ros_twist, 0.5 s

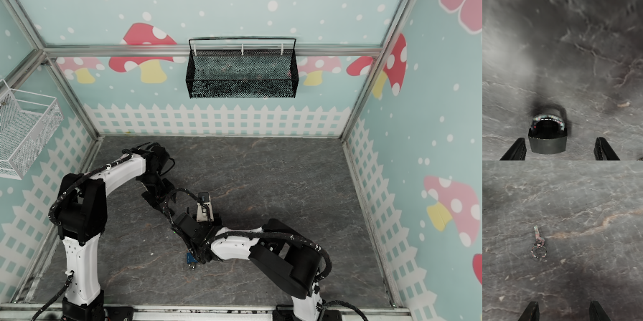R 308 7 70, 80 5 -60, 7 -100 1, 39. L 366 167 31, -14 -17 -97, 71 -70 2, 50. Camera -104 -107 893, 62 0 -78, 1 -100 1

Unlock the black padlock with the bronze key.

right_twist: {linear: {x: 0.037, y: 0.032, z: -0.013}, angular: {x: 0.00, y: 0.00, z: 0.02}}
right_gripper: {position: 0.040}
left_twist: {linear: {x: 0.000, y: 0.001, z: 0.003}, angular: {x: -0.08, y: 0.08, z: -0.01}}
left_gripper: {position: 0.051}
